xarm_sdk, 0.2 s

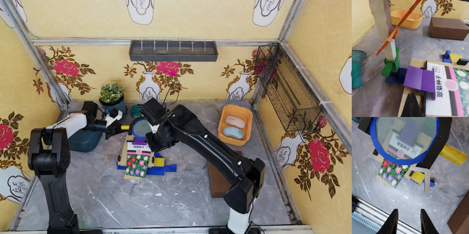R 271 -12 262, 27 24 -93, 45 -89 -10, 30. L 438 151 134, 9 -92 -37, -99 -11 3, 0. Camera -133 -62 902, 64 -2 -76, -2 -100 1
right.set_servo_cartesian([270.6, -12.1, 262.2, -173.9, -20.6, 24.9])
right.set_gripper_position(275)
left.set_servo_cartesian([437.9, 151.0, 134.1, 175.8, -68.0, -79.8])
left.set_gripper_position(0)

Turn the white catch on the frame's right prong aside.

right.set_servo_cartesian([285.9, -25.3, 265.4, -180.4, -20.3, 27.7])
right.set_gripper_position(287)
left.set_servo_cartesian([438.0, 151.0, 134.3, 176.0, -68.0, -80.0])
